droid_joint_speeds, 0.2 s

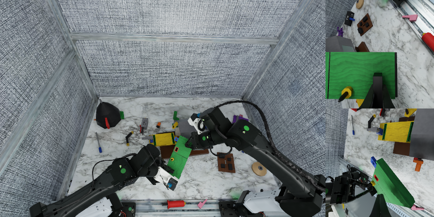R joints 45 81 92 -67 -17 39, 205 -28 287, 16 57 -80, 24 -81 -53, 0. L joints -53 54 48 -40 14 70, 131 53 198, 20 -69 -70, -71 39 -59, 12. Camera -92 98 900, 63 -3 -78, -1 -100 3

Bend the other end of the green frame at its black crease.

[0.00, 0.00, 0.00, 0.00, 0.00, 0.00, 1.00, 0.01, 0.00, 0.01, -0.01, 0.02, 0.02, 1.00]
